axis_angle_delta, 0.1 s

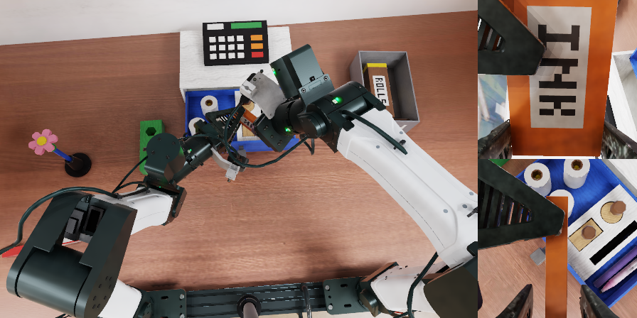R 342 -33 200, 31 40 -86, 76 -65 -3, 31. L 368 13 186, 61 -79 -4, 6 10 -99, 53. Camera 72 30 786, 32 -2 -95, -7 -100 0

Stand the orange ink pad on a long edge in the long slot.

right position: 0.1 0.1 0.2; rotation: 0.40 -0.89 0.22 0.4; gripper: 3.1
left position: 0.0 0.0 0.0; gripper: 1.3
